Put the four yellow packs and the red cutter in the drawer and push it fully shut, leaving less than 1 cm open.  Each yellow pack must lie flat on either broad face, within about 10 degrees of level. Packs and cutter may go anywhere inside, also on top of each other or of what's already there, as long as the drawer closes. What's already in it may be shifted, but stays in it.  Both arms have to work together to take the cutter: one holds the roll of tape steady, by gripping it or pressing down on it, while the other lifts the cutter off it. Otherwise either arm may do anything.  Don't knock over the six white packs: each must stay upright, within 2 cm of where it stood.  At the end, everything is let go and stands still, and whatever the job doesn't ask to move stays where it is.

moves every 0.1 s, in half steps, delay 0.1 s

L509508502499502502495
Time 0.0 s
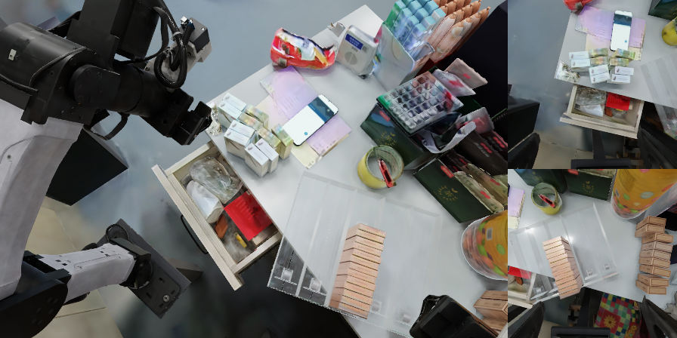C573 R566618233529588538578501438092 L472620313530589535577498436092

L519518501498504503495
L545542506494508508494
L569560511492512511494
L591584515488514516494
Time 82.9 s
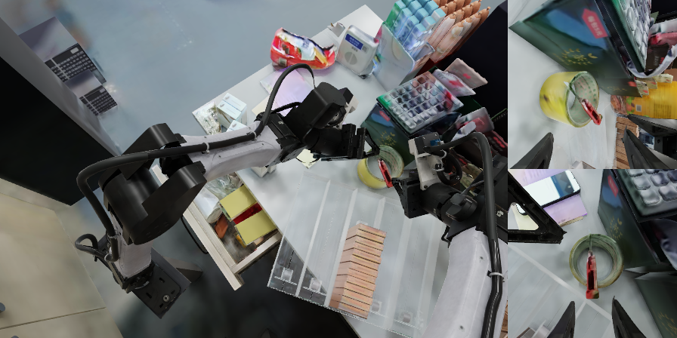C573 R575663296486579560596498526033 L559666310586552497549417474065

R485522504499492504500 L506532485494504505500
R485522504499494504500 L505532486494504505500
R485522504498494506500 L505532486495504504500
R485522504498494506500 L505532486495504504500
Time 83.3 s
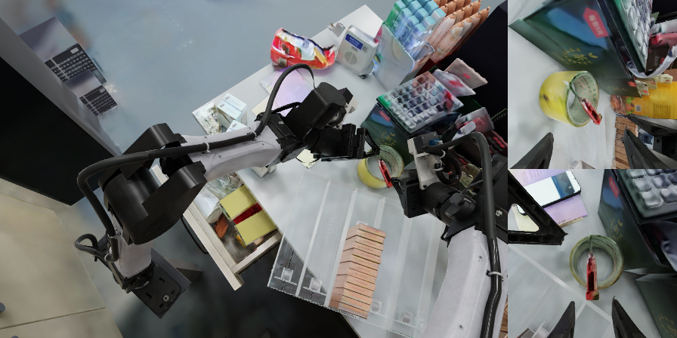C573 R575663296486579560596497527033 L559666310586552497549417475065

R485522504498494506500 L505532486495504504500
R485520504499494504500 L505534486496506505500
R485520504499494504500 L505534486496506505500
R485520504499494504500 L505534486496506505500
R485518504499494504500 L505532486496506505500
R485518504499494504500 L505532486496506505500
R485518504499494504500 L505532486496504505500
R485518504499494504500 L505532486496504505500
R485518504499494504500 L505532486496504505500
R488518503499494504500 L505532486496504505500
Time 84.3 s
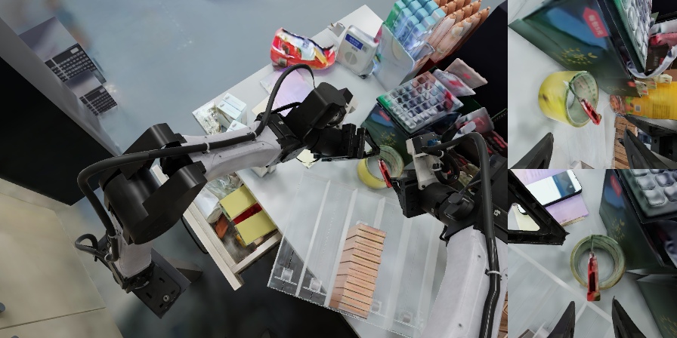C573 R574664296485579560596498527033 L560666310586551497549416476065

R493514502 L505532486496504505500
R497506500 L503528490496504505500
L500518493
L500508497
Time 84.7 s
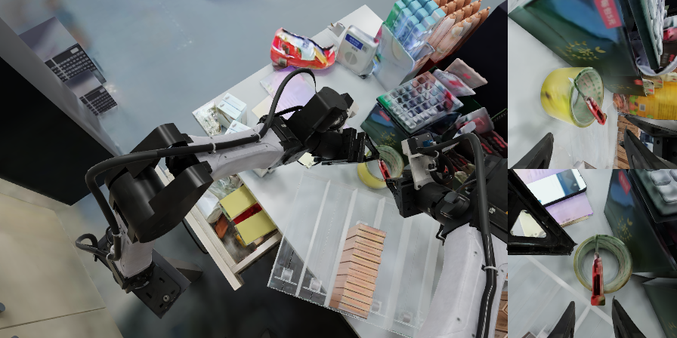C573 R573666296482579559596500529033 L560669309585553495550417476065

L500504497
L500504497
L500504497
L500504497
L500504497
L498504499
hold
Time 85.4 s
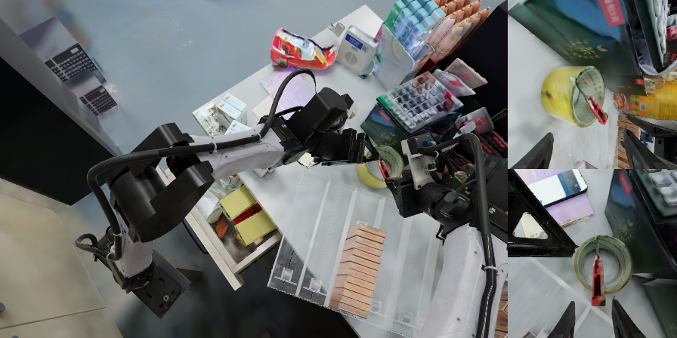C573 R573666297482579559596500530033 L560670309585553494550417477065

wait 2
R506492509504500498500 L500502500500500500495
R510482520506502495500 L500502500500500500495
R510492530505502496500 L500502500500500500492
R510500537505502496500 L500502500500500500492
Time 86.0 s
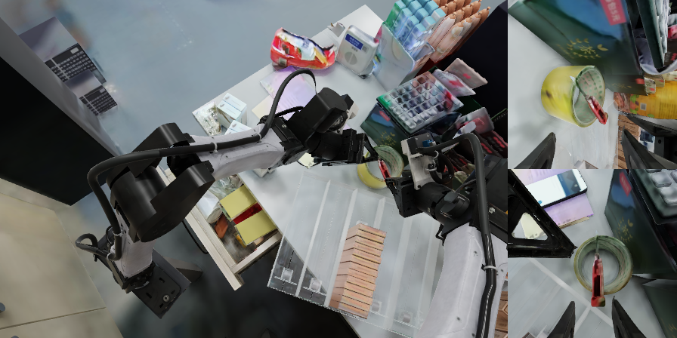C573 R573666297482578559595499530033 L560670309585553494550417477059

R502524534501504498500 L500500500500500500492
R497542525499504502500 L500500500500500500492
R498542516496506502500 L511488506502502497492
R498542506495506504500 L523474512505502494492
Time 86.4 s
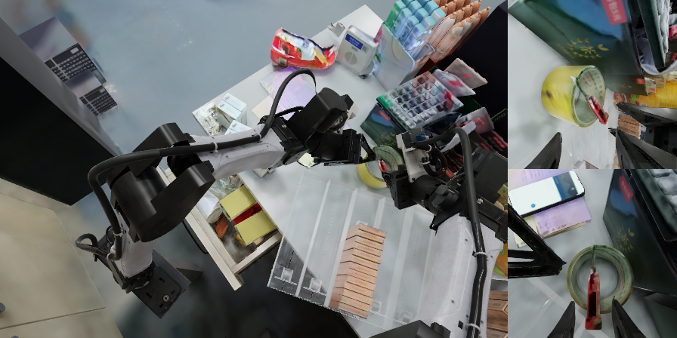C573 R573670302482577560595499531033 L560670308585553494550417477047

R500536503496506502500 L533480517506502492492
R500528503497506500500 L540480520508502493492
R500520503 L535488513506502495492
R500516500 L528492509505502494492
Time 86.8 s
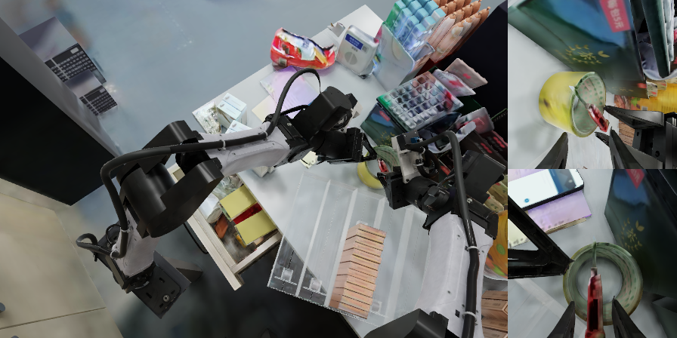C573 R572675303481578560595500530033 L563672310585553493550417476036

R503512500 L521488508505502494492
R503510500 L518482509505500494492
R503508500 L509490504502500497492
R503508500 L503498500501500498492
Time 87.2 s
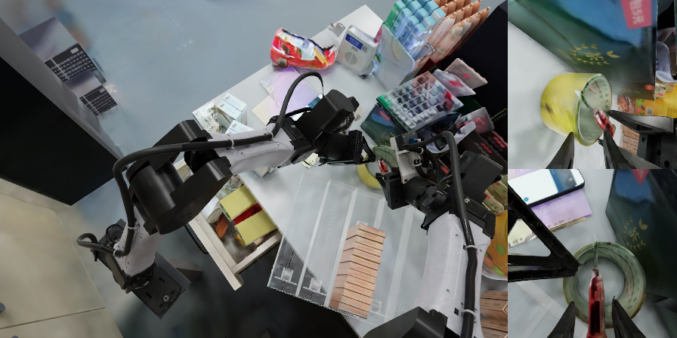C573 R572676303481578560596500530033 L564675310584553492550417476024

R503508500 L503498500501500498492
R503508500 L503498500503500500492
R503506500 L501500498502500501493
R503506500 L502500501500500500494
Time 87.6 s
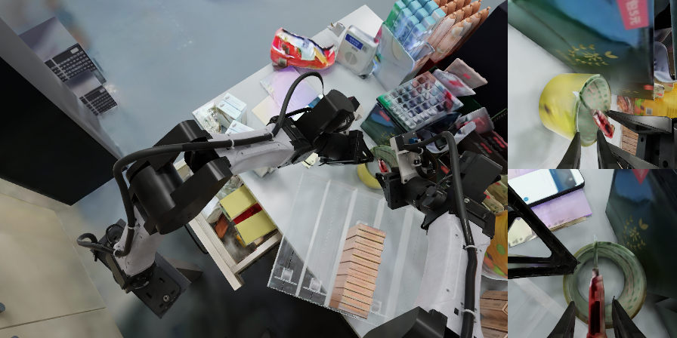C573 R572676303481578560596500530033 L565674310584553492550417476012

R503506500 L502500501500500500495
R503506500 L502500501500500500495
R503506500
R503506500
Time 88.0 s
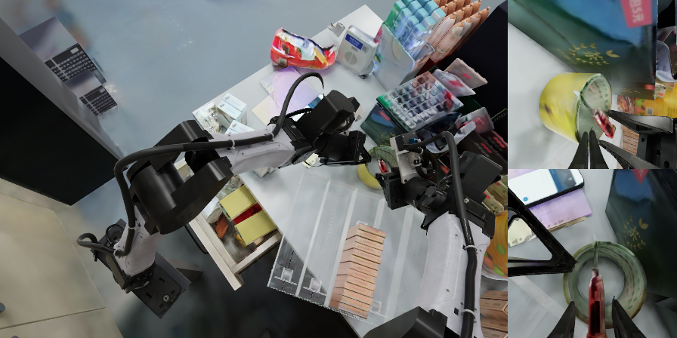C573 R572676303481578560596501529033 L565675310584553492550417476000

R502504501
hold
hold
L502496501
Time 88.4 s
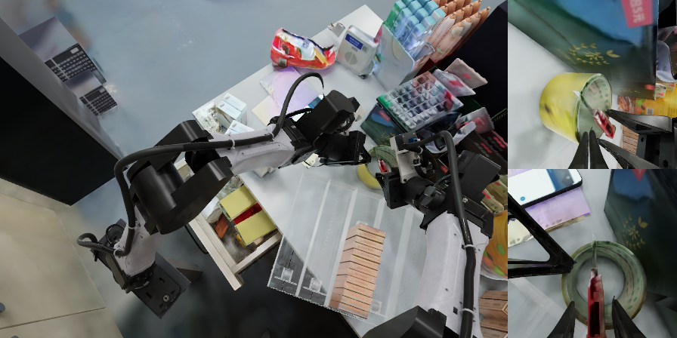C573 R572676303482578560596500528033 L565675310584553492550417476000

L502496501
R503502500498500499495 L502504501
R504502501498500499495 L502512501
R506502499498500499492 L500518500
R507502500500500497492 L498520499502498501500
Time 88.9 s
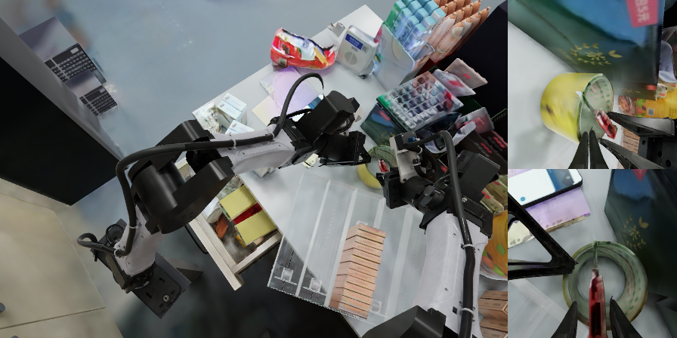C573 R572676303482578560596501528027 L565676310584553492550417476000

R507502500500500497492 L492528497499498504500
R507502500498500499492 L488538496497496508500
R507502500498500499492 L484546495496496512500
R507502500500500497493 L482554494495496514500
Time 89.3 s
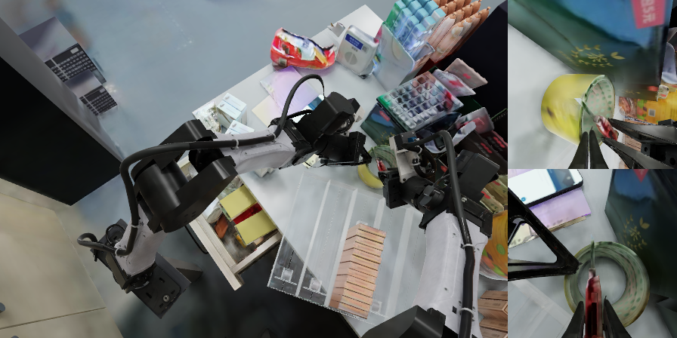C573 R572676303482578560596501528016 L565676310585553493549417475000

R514460505506500492495 L479556495495494514500
R521420513514500488495 L479560495494494515500
R520404510514500488506 L478562493494494515500
R518390506514500488500 L476564492494496515500
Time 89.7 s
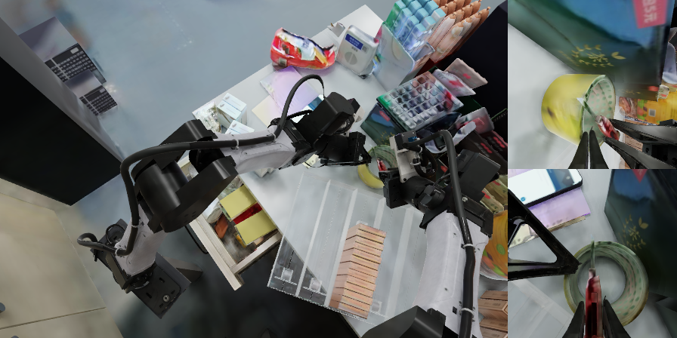C573 R572676303482578559596500528016 L565676310585552493549417475000

R518380489513500489500 L476564492493496517500
R519368477514498488500 L476566492493494517500
R523356469518498486500 L476566492493494517500
R527352463519498484500 L476568492493494517500
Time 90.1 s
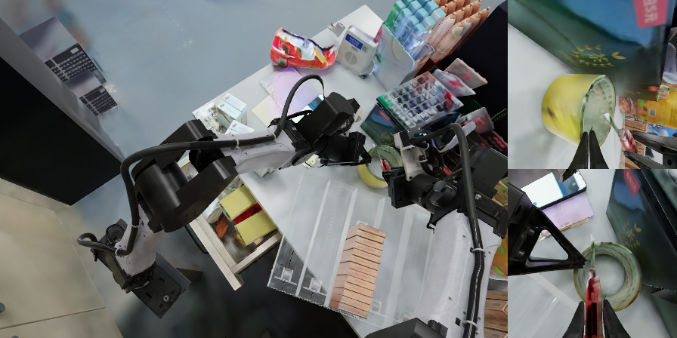C573 R572668300482580557596502528016 L565677310585552493549417475000

R510372450516498489500 L476568492493494517500
R490392443512498494500 L474570491493494517500
R458412442511498496500 L488512496499498504500
R435432443511500498500 L501454498506500492500
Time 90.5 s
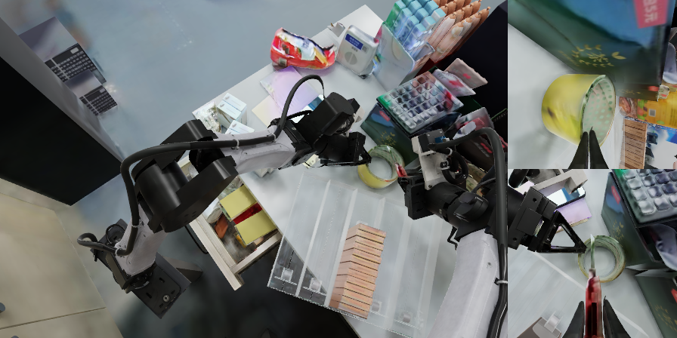C573 R572656293484580558596499527016 L565677310585552493549417475000

R422450448511500498500 L495398521513494482500
R418456457511504498500 L486346547520490473500
R411462462510504500500 L464296576526482465500
R412466460508506499500 L444268600531476461500
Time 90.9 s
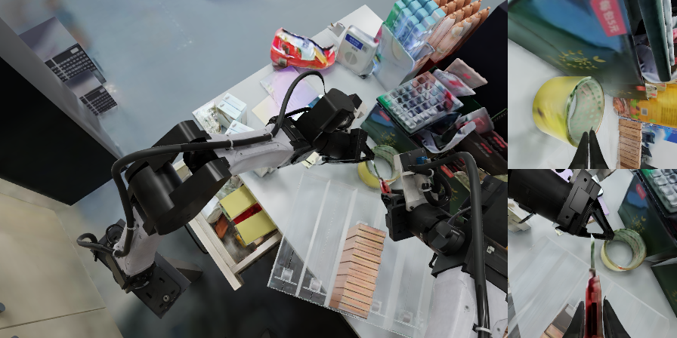C573 R560653284485578560596499526016 L565669311587548495545415473000

R416468458507508500500 L404292573534482480500
R419470458507510500500 L374322529538492503500
R421472459507510500500 L360342498546500519500
R422476458506510499500 L355350498555504523500
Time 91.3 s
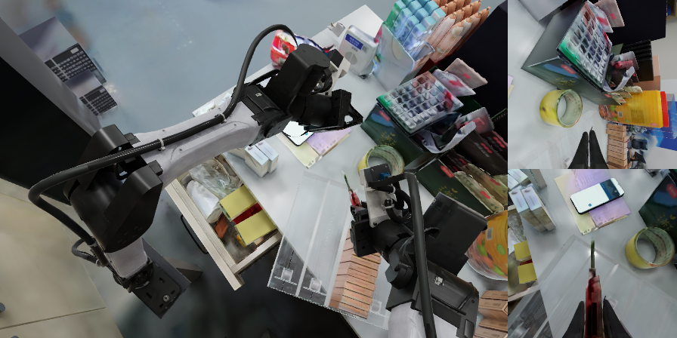C573 R545652278485578561597499525016 L549645320588548506547417469000

R420482461506510499500 L350372504559504528500
R419488465507512500500 L345396505560504534500
R417502474506512502500 L340414504558504540500
R418514480505512504500 L340422504558504543500
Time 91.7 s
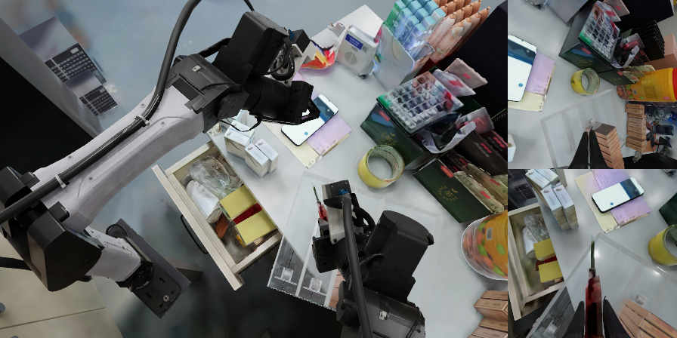C573 R530653272486577562597498524016 L525632315576565510561435455000

R421544489498512503500 L339422506557504544500
R424568499492514504500 L336426503557504547500
R431576509493514502500 L336430503554504548500
R438578514496514502500 L337434502553504549500
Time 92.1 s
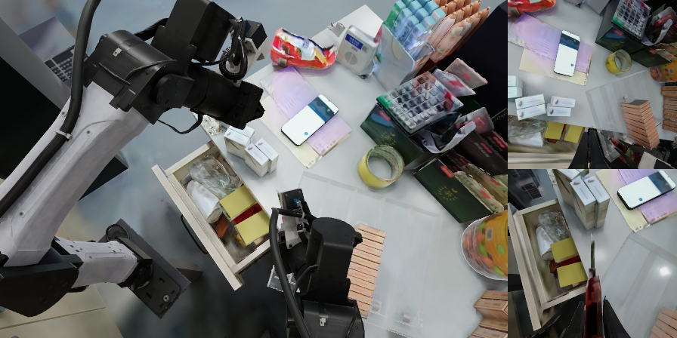C573 R513662272484577562597500525016 L499625312557580519573461444000

R442576515497514500500 L356442503550504544500
R441574516497514500500 L374448502543504539500
R448564516497512500500 L404458502535502530500
R457558515497512500500 L429466502528500523500
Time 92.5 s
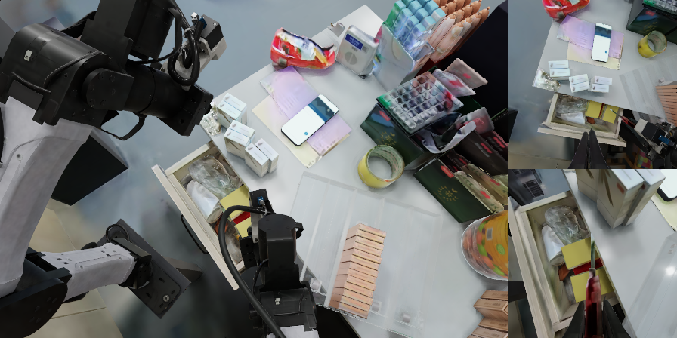C573 R500676275484578561597501524016 L479619311541586531576487437000

R469542512500512500500 L456496505513500519500
R474532511501510498500 L471520509500498517500
R487520508501508498500 L478518509498496513500
R494510508501506498500 L480516507498496509500
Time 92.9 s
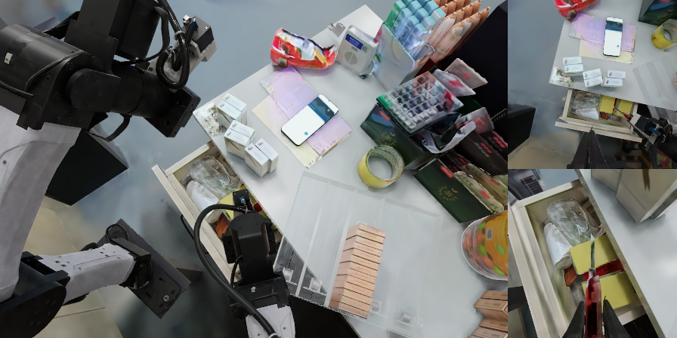C573 R493685277485579560598502522016 L475619312535587534575496434000

R501500506503506500500 L480508503500494507500
R502494507 L480504500501494506500
R504490505 L480502500502494504500
R504492505 L483502500502494504500
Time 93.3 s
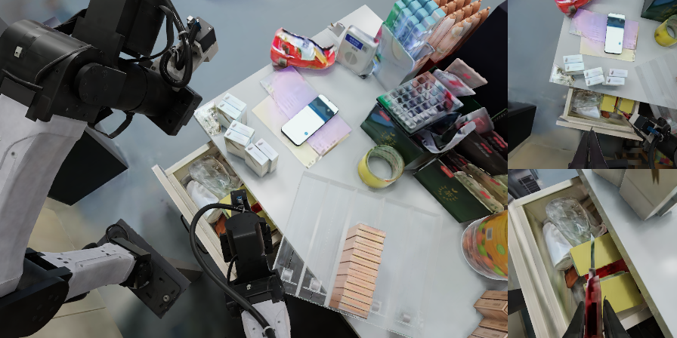C573 R492687277486579560598502520016 L475620313534588533575496434000

R504492505 L483504500501494506500
R504492505 L483504500501494506500
R504490505 L483502500502494504500
R504490505 L483502500502494504500
R502490504 L483502500502496504500
R502490504 L483504500501496506500
R502490504 L483504500502494504500
R502492504 L483502500502494504500
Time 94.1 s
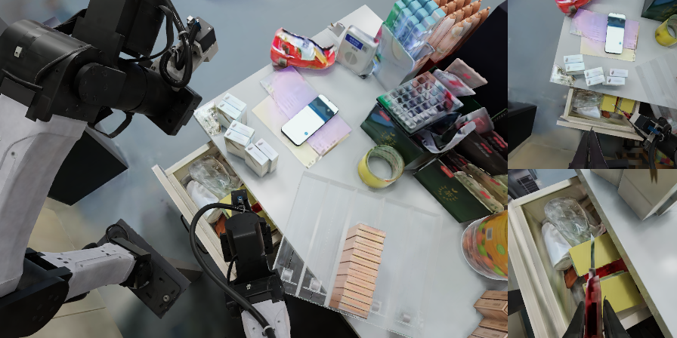C573 R492687277487579560598502519016 L475620313533588533575496434000

R502490504 L483504500499494504500
R502498507 L483504500500494503500
R501506508 L483502500502494504500
R501526513 L483502500502494504500
R501544516498500499500 L483502500502494504500
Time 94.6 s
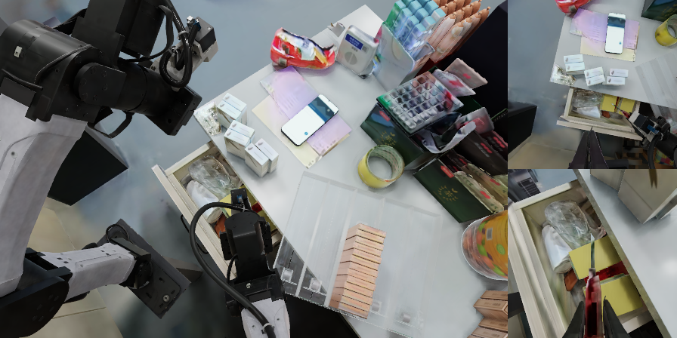C573 R492687279486578562598502519016 L475620313533588533575496434000

R499546529501500498500 L483502500500494503500
R495538544504500501500 L483502500500494503500
R498530540 L484502498500496503500
R497524538 L487502498
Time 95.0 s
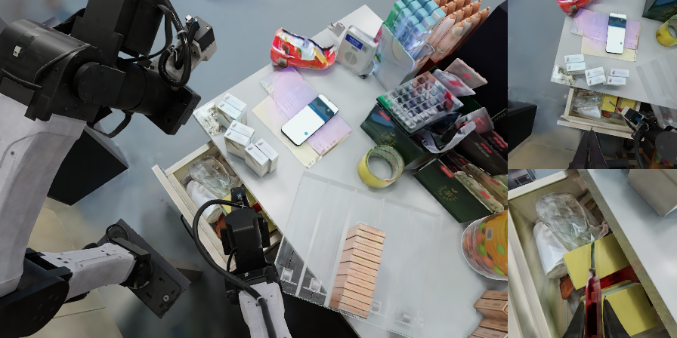C573 R491697282487578561598502519016 L474620313533588533576496435000

R497512535507498500500 L487502498
R496506532507498500500 L488502496
R496498529507498500500 L488502496
R496490529507498500500 L487502498
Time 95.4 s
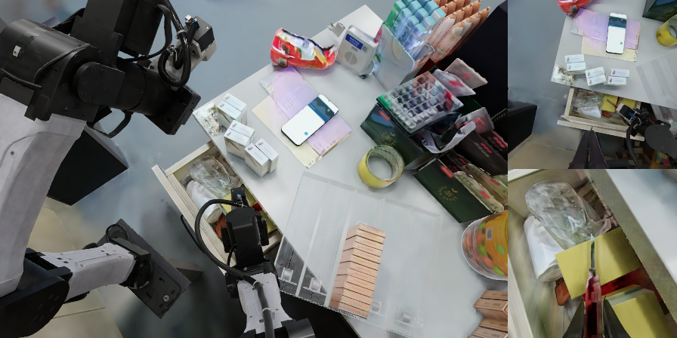C573 R491704283487579560598502519016 L474620313533588533576496435000

R501494516504498501500 L487502498
R504500501501498498500 L488502496
L488502496
L488502496
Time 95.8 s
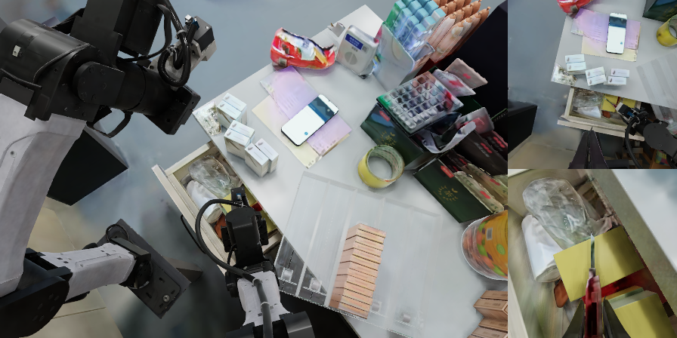C573 R491705283487579560598502519016 L474620313533588533576497435000

R503498502 L488502496
R505498504 L488502496
R503498502 L488502496
L488502496
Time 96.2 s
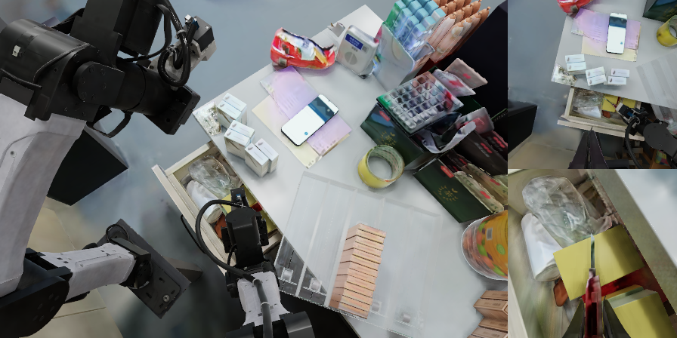C573 R491705283487579560598502520016 L474620313533588533576497435000

L491502496
L492500497
L495498496
L495496496
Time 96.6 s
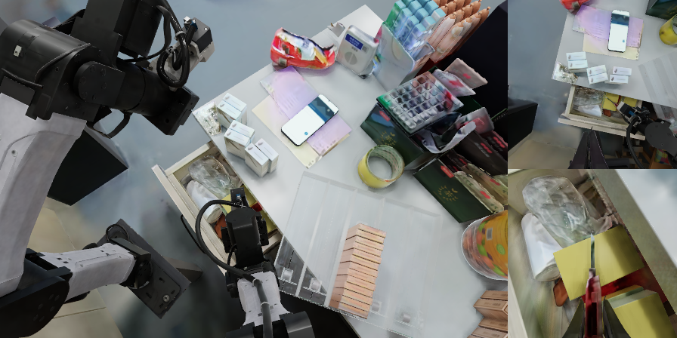C573 R491705283487579560598501520016 L473621313532589533576497435000

L495496496
L495496496
L497496498
L497496498
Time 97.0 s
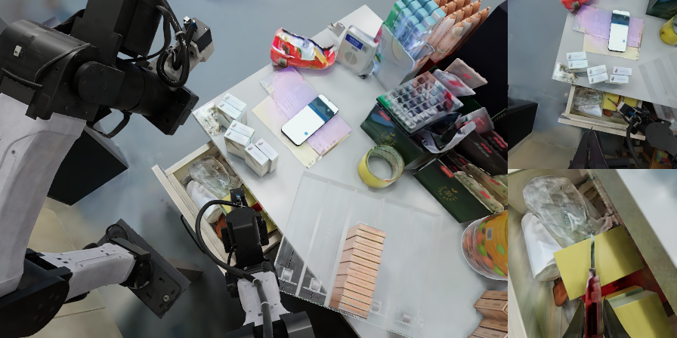C573 R491705283487579560598501520016 L473621313531589533576497435000

L495496496
L495496496
L497496498
R500498500500500500521 L498496496502498501540
R500498500500502500521 L498496496502498501540
R499498502500502500512 L498496496503498500533
L498494496503500500511
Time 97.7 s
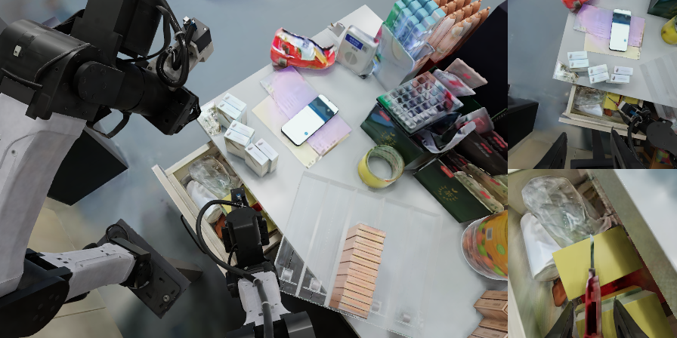C573 R491705283487579560598501520036 L473621313531589533577498436042

L498496496503500500506
L501494496
L501494496
L501494496
L500496497
L500494497
R496462519510500503500 L500496497
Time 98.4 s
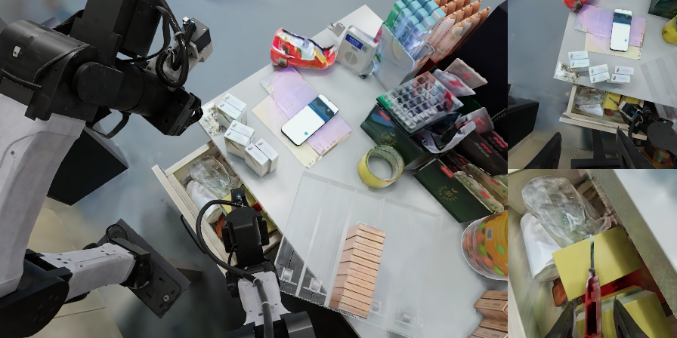C573 R491705283487579560598501520036 L472621313530589534577498436050

R492424538518500506500 L500496497
R493400537518500506500 L500498497
R491382536516500505500 L502496497
R500364520515504503500 L502496497
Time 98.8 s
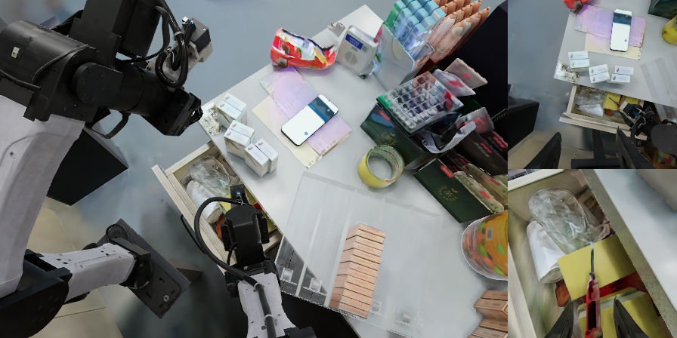C573 R491699284487578561598501520036 L472621313530589534577498436050

R508352509512508504500
R520334503512514504500 L497492483504500498500
R529322501514518505500 L494486468508502496500
R545322493514524505500 L496502445504506501500
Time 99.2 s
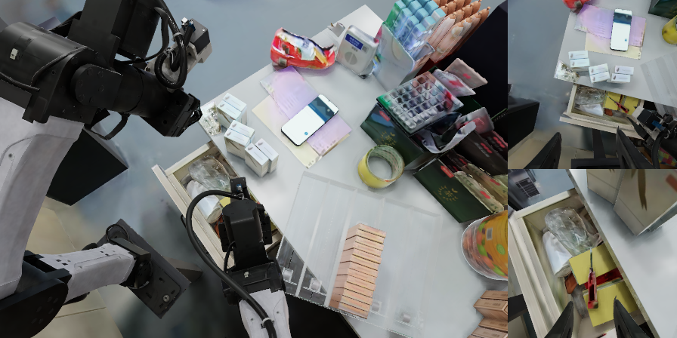C573 R492679281488579560599502517036 L472621312530589534577498436050

R555326486514528505500 L502522430499512504500
R572342473512532504500 L506546418493514510500
R586352461510534503500 L505560409489514512500
R604374447509538502500 L503562405489514512500
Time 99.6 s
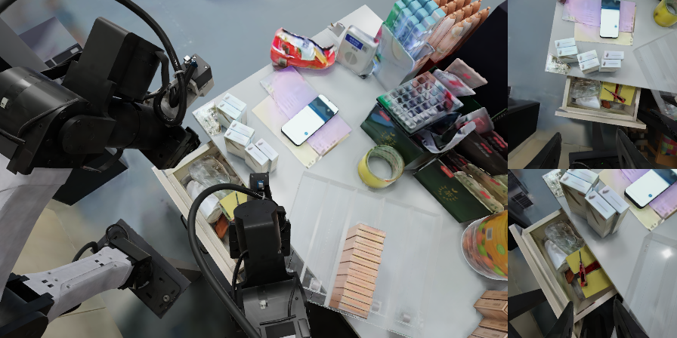C573 R502656275495580560600504503036 L472625300531590531571500429050

R614386440507538500500 L501560404489512512500
R620398432506538499500 L503560405489510512500
R620404432506536499500 L502562407488508513500
R614406430507534498500 L498566412488506513500
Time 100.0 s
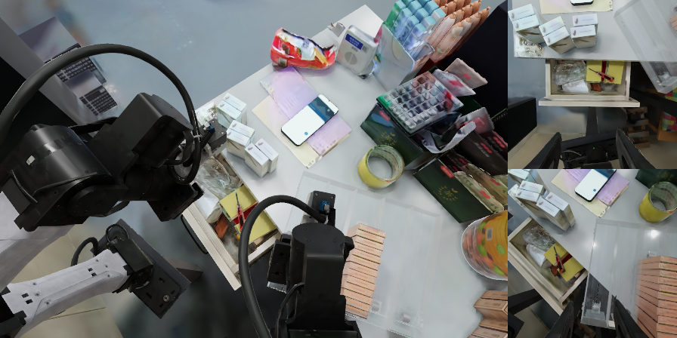C573 R522641262510582556598504478036 L473635282528594521560500420050

R611408427505530496500 L496570418489504514500
R610420432498526499500 L491580431491500513500
R612432439494524501500 L489586445491496513500
R607434442494522501500 L487590463493492510500
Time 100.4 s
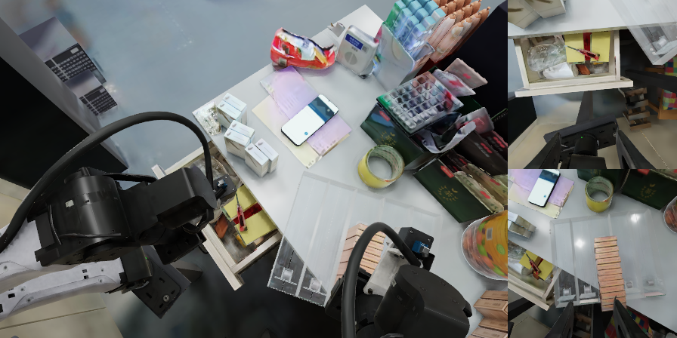C573 R543629248523584549589503454036 L472648268520597513552500415050

R603434441496520499500 L486592475494490508500
R587434450500514497500 L485582484495490506500
R574438457501510496500 L487570488496492505500
R549456474 L493546492498494503500
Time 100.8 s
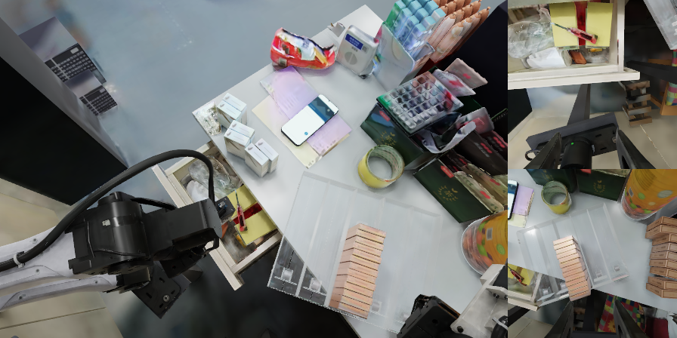C573 R561620236530587540579501438036 L469663263514599509554500416050

R532468487502498497500 L496532495
R511490496500494500500 L500520497498498503500
R500506497498494503500 L500518497497498508500
R496508499499494504500 L504512498498498506500
